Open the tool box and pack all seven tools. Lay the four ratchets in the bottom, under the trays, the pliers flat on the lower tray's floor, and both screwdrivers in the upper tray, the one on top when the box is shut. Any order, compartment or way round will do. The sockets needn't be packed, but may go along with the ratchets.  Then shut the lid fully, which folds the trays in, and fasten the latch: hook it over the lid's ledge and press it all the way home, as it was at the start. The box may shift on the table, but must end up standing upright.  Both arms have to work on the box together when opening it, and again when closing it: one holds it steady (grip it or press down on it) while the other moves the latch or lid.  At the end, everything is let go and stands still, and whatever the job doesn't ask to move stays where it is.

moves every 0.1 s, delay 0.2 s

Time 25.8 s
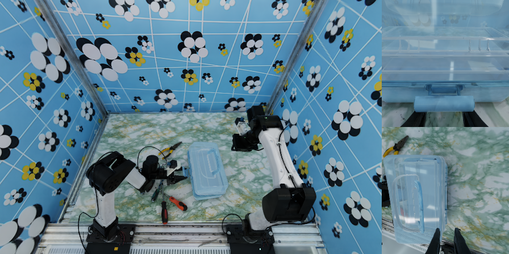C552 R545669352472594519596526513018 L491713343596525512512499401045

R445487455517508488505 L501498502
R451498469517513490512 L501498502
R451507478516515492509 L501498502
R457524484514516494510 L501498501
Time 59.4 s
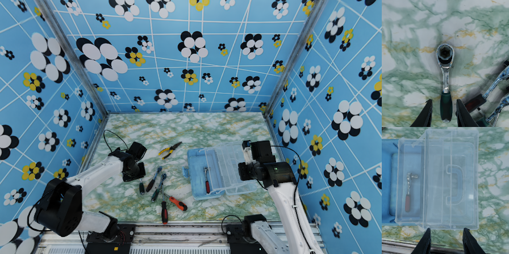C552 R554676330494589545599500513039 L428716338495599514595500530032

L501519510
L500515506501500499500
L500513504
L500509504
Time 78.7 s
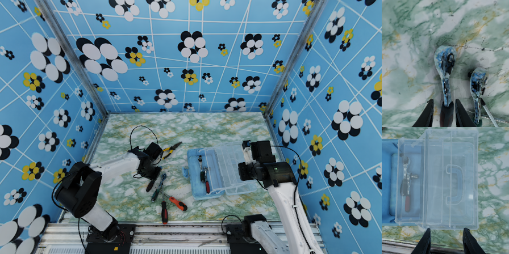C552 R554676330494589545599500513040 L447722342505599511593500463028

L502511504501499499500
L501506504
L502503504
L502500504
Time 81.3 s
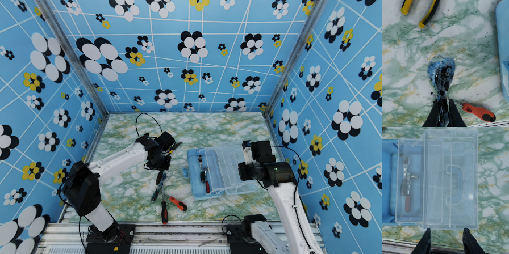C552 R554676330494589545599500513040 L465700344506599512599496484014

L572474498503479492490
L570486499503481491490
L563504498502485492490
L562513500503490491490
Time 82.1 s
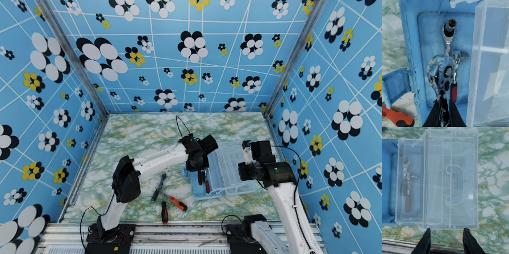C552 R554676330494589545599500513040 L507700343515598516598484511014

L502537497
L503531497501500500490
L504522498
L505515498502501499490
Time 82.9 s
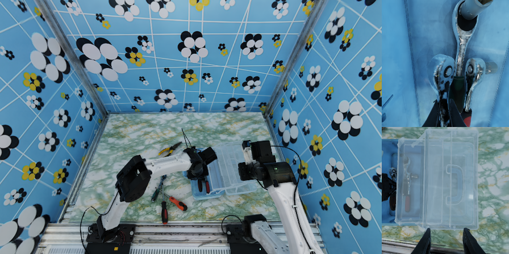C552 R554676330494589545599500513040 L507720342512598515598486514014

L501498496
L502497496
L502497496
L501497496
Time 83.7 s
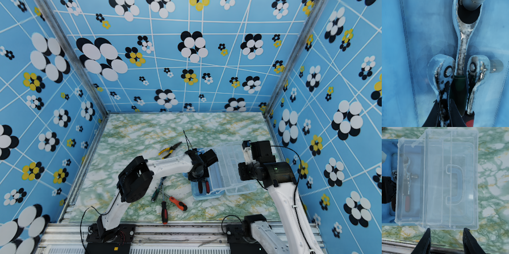C552 R554676330494589545599500513040 L507722341511598515598487513014

L500496500
L500496500
L500496500
L500496500
L501495501
L501495501
L501495501
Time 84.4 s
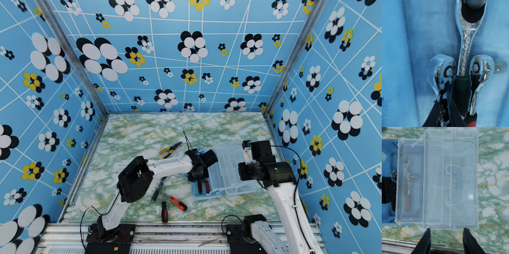C552 R554676330494589545599500513040 L507723341510598515598488513014

L501496501
L501497501
L500499500
hold
hold
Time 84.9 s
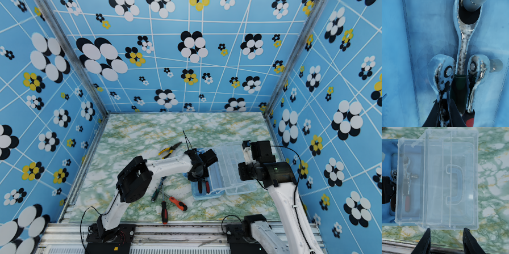C552 R554676330494589545599500513040 L507722341511598516598487513014

L494501496498501503514
L487503492496501506513
L484488491495500507511
L481474490495500508500
R505500500500507500500 L489453496498503504500
R510501499499513500500 L499438504502506499500
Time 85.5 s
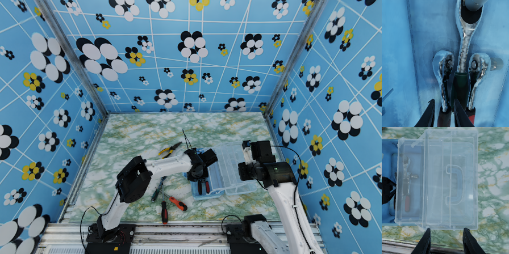C552 R554676330494589545599500513040 L506720340509598515599489513025

R499503496498516500500 L505429515510513493500
R485505492497517501500 L504428523515520489500
R459508486495510501500 L475445521518526491500
R444511482494506501500 L452459521520529494500
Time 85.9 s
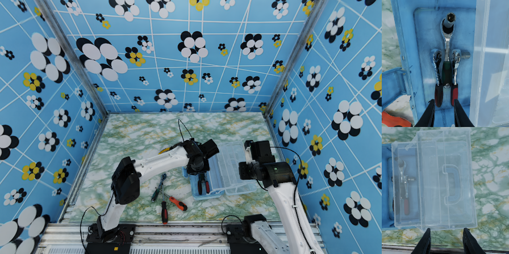C552 R553676330497589545600501505040 L507699342516597519598483506025

R436513479492504501500 L433478518521531495494
R435511479493505500500 L435485518522534494494
R436508480493506499500 L442492516522538492493
R436507480494506499500 L446494515523540491500
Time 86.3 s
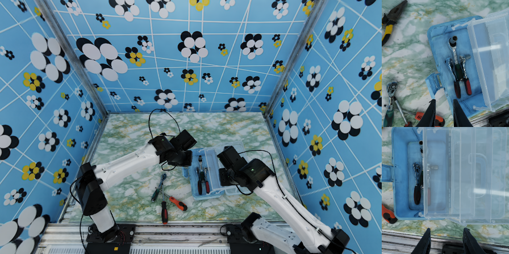C552 R532681323493593536599502512040 L487685345528591530595478480022

R437507480494506499500 L448495513524541489495
R437507480494505499500 L448494511526542488500
R436509481494504499500 L448493511527542488495
R434513480494503499500 L447492510528542489500
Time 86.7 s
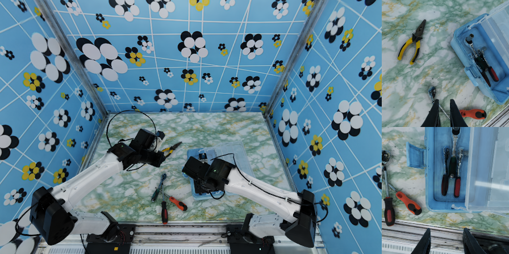C552 R508685316495596526599501515040 L461684349543583537585478451015

R437520478493502499500 L446493508528540489500
R439526477492501499500 L445495504527538489500
R443530479492501498505 L443497509523532488500
R445532480493500497500 L440494518520526487500
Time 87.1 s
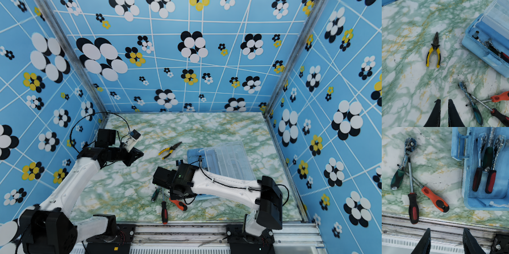C552 R483692309497598519599500516040 L432682354559569542566488426011

R454526483495500498500 L448487527519518488500
R463521486496500498500 L457486528517512490500
R481510491 L482489515512510491500
R492503496 L498492508508508491500
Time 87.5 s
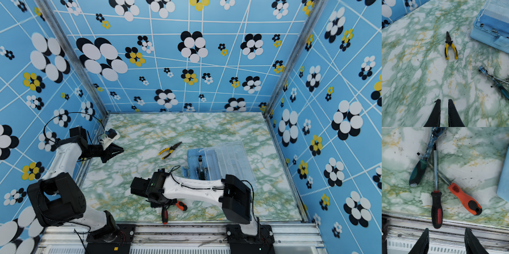C552 R467701304499599514598498517044 L411683361567562541556494418011

R502500497 L506494502505506491500
R503499497 L505496503503503491500
R504500497 L504496504502502491500
R504500497 L503497505502501491500
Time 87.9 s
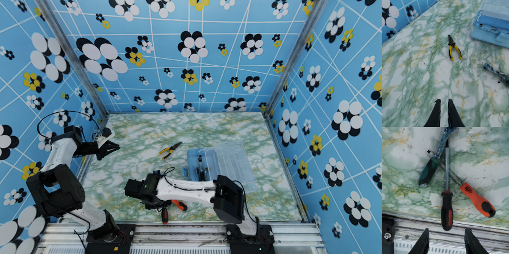C552 R463703304498599512599500517044 L408682363570559541551500414011

R504501497 L502497505502501492500
R504502497 L501496504502500494500
R503502498 L501495503502500496500
R502501499 L501496501
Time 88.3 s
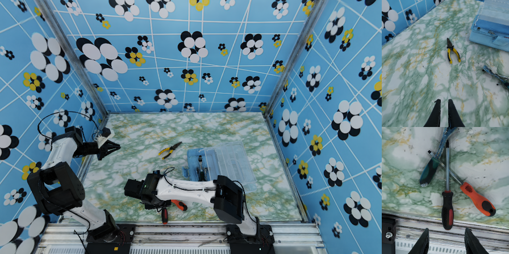C552 R463703303498599512599500516044 L409682363573555540549498413011

hold
hold
hold
hold
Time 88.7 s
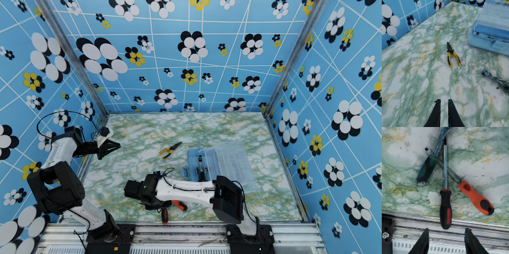C552 R464703303500599512599498516044 L409680364575552541549498413011

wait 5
R491514501501500504500
R483529502502500508500
R489545501501499506500
R497553500500499502500
R499547502500500500500
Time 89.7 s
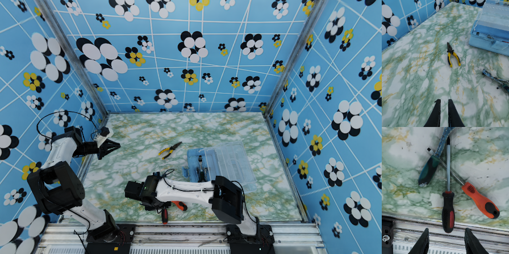C552 R463707303498599512599500517044 L409680364575552541549498413011

R498540503
R498530503500500501500
R500524504
R502519504500500500500
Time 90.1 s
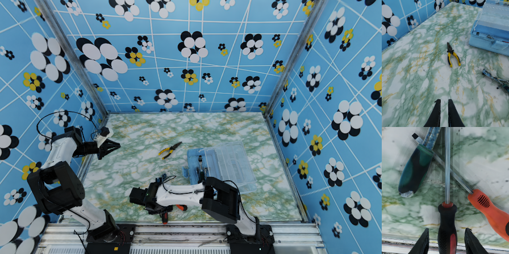C552 R463721303500599512599498517044 L409680364575552542549498413011

R504518503
R505514503
R505511502
R504508502
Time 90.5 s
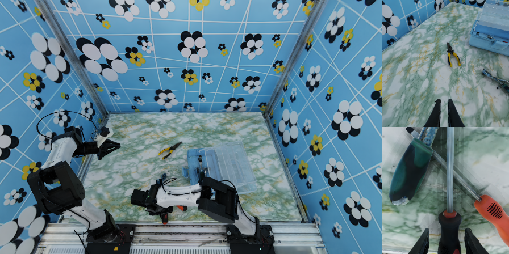C552 R463725303499599512599499517044 L409680364575552542549498413011

R504507502
R505507503
R505507503
R504506502500500498460
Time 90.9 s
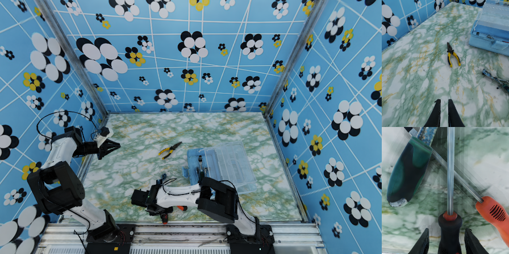C552 R463726303499599512599499517044 L409680364575552541549498413011

R503504501500500498460
R502502501500500499477
R501502501500500499477
R501502501500500499477
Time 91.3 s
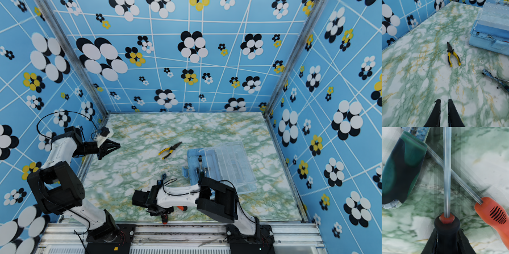C552 R464727303499599512599498517024 L409681364575552541549498413011

R501502501
R501502501
R501502501
R501502501
R501502501
R501502501
R501502501
R501502501
R513493495499500494490
R524483490498499490490
R522464492498499490490
R517444494498499493490
R501427500500498500490
R493418503501497506490
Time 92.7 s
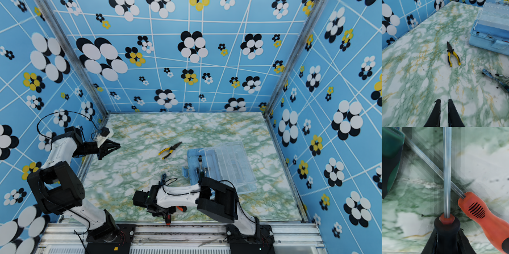C552 R468725302508599510598490517024 L409681364575552541549498413011

R510419510501496507490
R529424516501496507490
R554434522500497504490
R566444523500497503490
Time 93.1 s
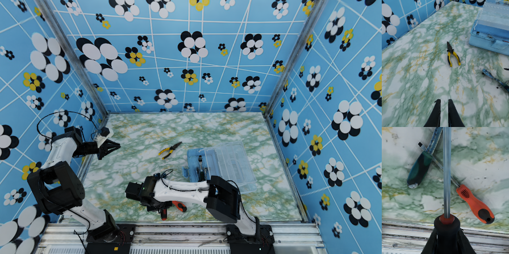C552 R466707304504599511598494520024 L409681364575552541549498413011

R573457523500496502490
R572464522500494502490
R571471522500493502490
R571476522500492503490
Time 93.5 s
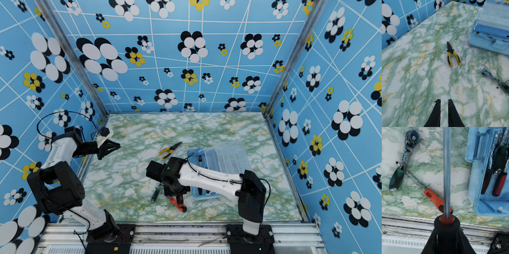C552 R486693314502599511598496519024 L409681364575552541549498413011

R571481522500492503490
R571483522500491503490
R568484523501492504490
R566485524502493504490
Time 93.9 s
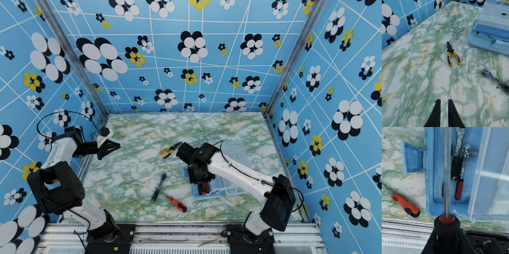C552 R510688324502599510598496518024 L409681364575552541549498413011

R562488523502493504490
R557490522503493504490
R553493520503493503490
R550494520504493503490
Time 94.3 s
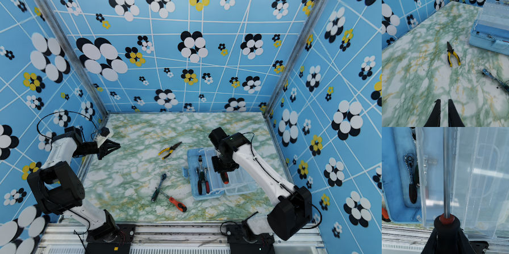C552 R534686335501600509599497515024 L409681364575552541549498413011

R548496520504497503490
R547499520504501502490
R532506518502500502490
R518511515500499501490
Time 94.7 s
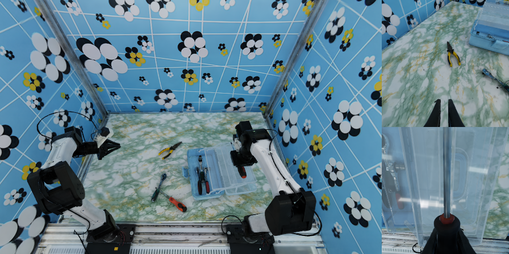C552 R555687341501600507599498512024 L409681364575552541549498413011

R503513515502497502490
R496514515504497502490
R494512510508498503490
R494510505510498503490
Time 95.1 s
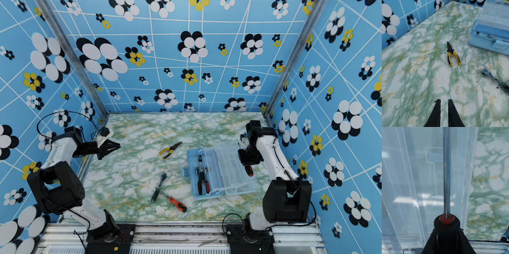C552 R562693345502600503599498510024 L409681364575552541549498413011

R494506501509499503490
R494499500510499503490
R494495500508499503490
R494494500506499503490
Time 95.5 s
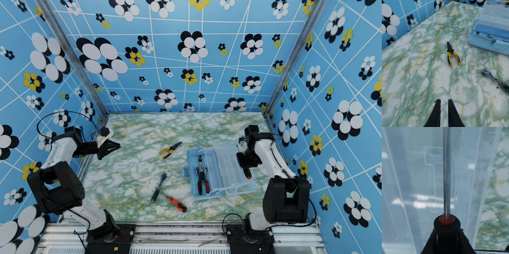C552 R562700345501600505599498511024 L409681364575552541549498413011

R495494500504499503490
R494494500504499503490
R494494500504500503490
R495494500504500502490
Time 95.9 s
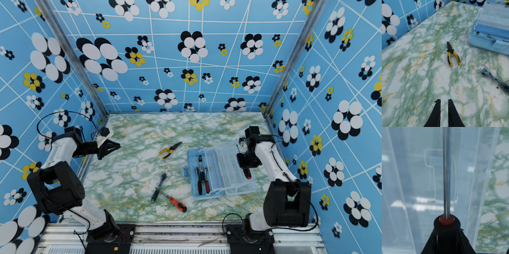C552 R562700345501600508599498511024 L409681364575552541549498413011

R495494500503500502490
R496494501503500502490
R498495502
R499496502
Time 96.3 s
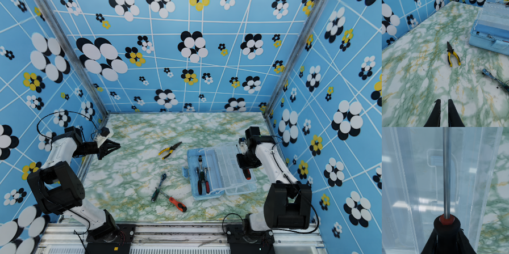C552 R561699344499600509599500512024 L409681364575552541549498413011

R500498502
hold
R501499502
hold
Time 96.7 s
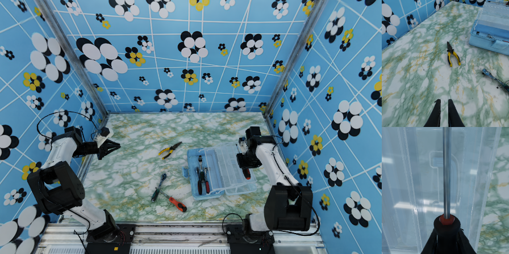C552 R561699344498599511599501512024 L409681364575552541549498413011

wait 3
R500500491496500499514
R500501481491500499513
R502484484493507499512
R504466491496514499500
R485456500501518499500
R467457501504519498500
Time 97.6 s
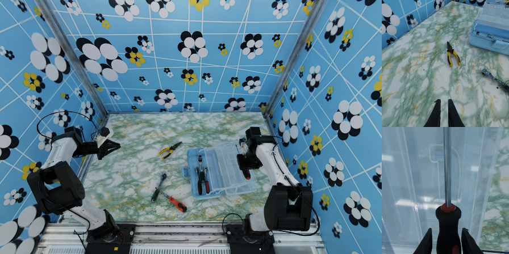C552 R561697342498600507600501509036 L409681364575552541549498413011

R442476490501516499500
R431489483499516499500
R428499480498516499500
R428502483498517498500
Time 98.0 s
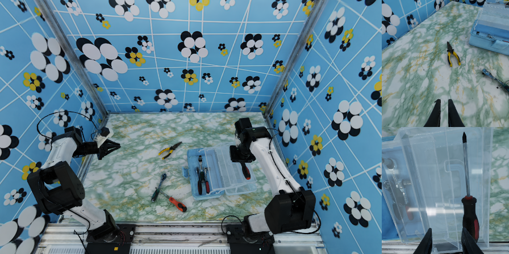C552 R547684344499599514600501498036 L409681364575552541549498413011

R430506486498518497500
R431509486498518496500
R431509486499517496500
R430508488500517496500
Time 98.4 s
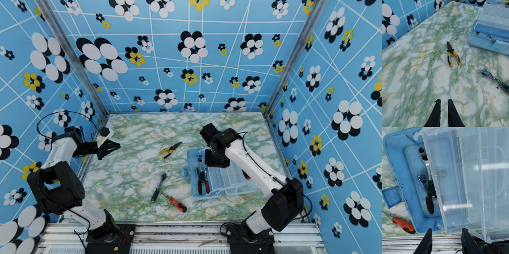C552 R520684339499599513600502492036 L409681364575552541549498413011

R430512490501516496496
R430516490501516496500
R437525487501515494500
R441531486500515492500
